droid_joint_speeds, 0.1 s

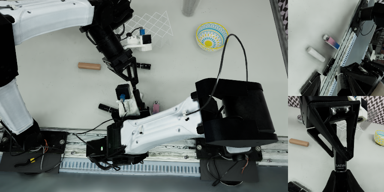R joints 96 107 62 -58 70 93, 128 -7 109, 95 2 -32, 9 -98 20, 19. L joints -40 107 81 -69 46 12, 171 3 122, -52 -51 -68, -54 -42 73, 47. Camera -118 -41 699, 38 1 -92, 4 -100 1

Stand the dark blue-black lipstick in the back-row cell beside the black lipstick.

[0.00, 0.00, 0.00, 0.00, 0.00, 0.00, 0.93, 0.00, 0.01, -0.01, 0.00, 0.00, 0.01, 0.48]
